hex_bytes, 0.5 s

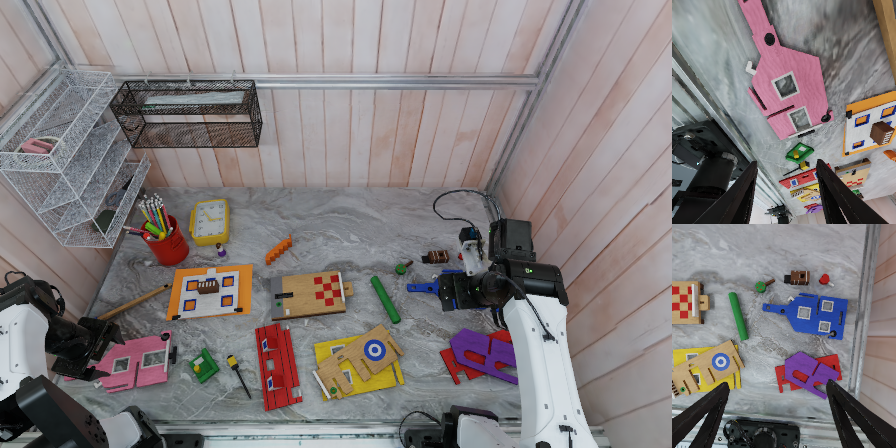R 260 664 370, -5 90 44, 99 0 11, 94. L -459 756 271, 16 98 9, 20 -12 97, 60. Camera 877, 0 77 64, 100 0 0

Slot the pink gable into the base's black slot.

8008008007FE8077FF00099D7968CC80C75751C5BB
